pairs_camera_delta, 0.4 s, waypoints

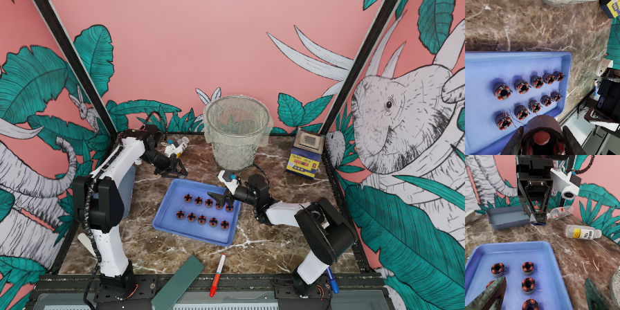R -67 117 849, -90 -23 36, 41 -73 54, 80. L -202 78 868, 62 53 58, 78 -31 -55, 35. Camera 900, 4 -63 -77

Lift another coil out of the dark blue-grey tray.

R: rotation rx=-0.1 ry=+0.0 rz=+0.0 grip=+1 | L: position x=+62 y=-3 z=-31 rotation rx=-1.3 ry=+7.3 rz=-7.4 grip=-13
